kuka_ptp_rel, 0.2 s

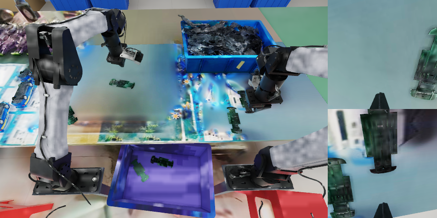R joints -7 85 51 -53 11 -4, 237 -366 62, 0 -18 -98, -6 -98 18, 0. L joints -14 139 126 -65 -2 87, 504 191 61, 19 0 -98, -96 19 -19, 0. Camera -82 -3 570, 54 -1 -84, -2 -100 -1

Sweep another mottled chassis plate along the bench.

R: PTP_REL {A1 -0.22, A2 -0.25, A3 -0.27, A4 -0.02, A5 -0.04, A6 0.21}
L: PTP_REL {A1 0.03, A2 0.05, A3 0.03, A4 0.22, A5 -0.05, A6 0.13}
